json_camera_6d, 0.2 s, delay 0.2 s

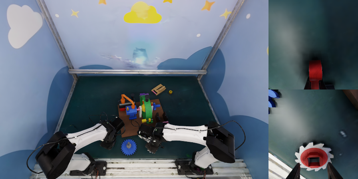R 113 353 807, -3 63 78, 61 -61 51, 43. L -156 345 832, -9 61 78, 37 -71 60, 11. Camera 879, 2 -64 -77
{"right": {"position": [0.113, 0.353, 0.807], "rotation": [-0.792, -0.487, 0.368, 0.610, -0.605, 0.512], "gripper": 0.043}, "left": {"position": [-0.156, 0.345, 0.832], "rotation": [-0.924, -0.347, 0.162, 0.371, -0.709, 0.599], "gripper": 0.011}}

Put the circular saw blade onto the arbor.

{"right": {"position": [0.114, 0.359, 0.815], "rotation": [-0.801, -0.467, 0.373, 0.598, -0.610, 0.520], "gripper": 0.044}, "left": {"position": [-0.156, 0.345, 0.832], "rotation": [-0.923, -0.348, 0.163, 0.372, -0.709, 0.599], "gripper": 0.000}}
